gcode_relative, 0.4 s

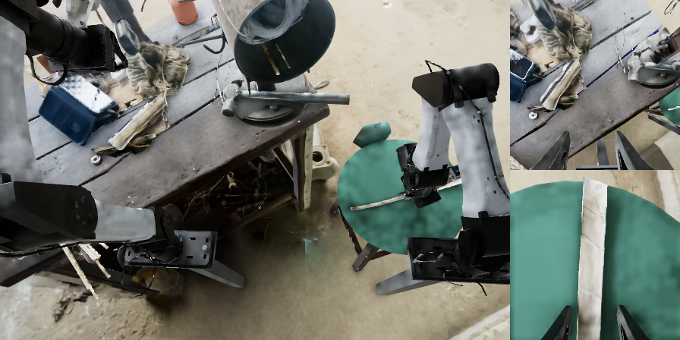R 242 -345 -254, 20 -40 -89, -93 -37 -4, 44. L 279 354 307, 46 -1 -89, -1 -100 1, 44. Camera -122 -3 708, 41 17 -90, 7 -99 -15

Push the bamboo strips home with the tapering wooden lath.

T1 G91 G1 X-1.8 Y4.6 Z5.4 A-17.2 B-6.5 C-0.2 S44.0
T2 G91 G1 X0.0 Y0.0 Z0.0 A0.0 B0.0 C0.0 S45.4
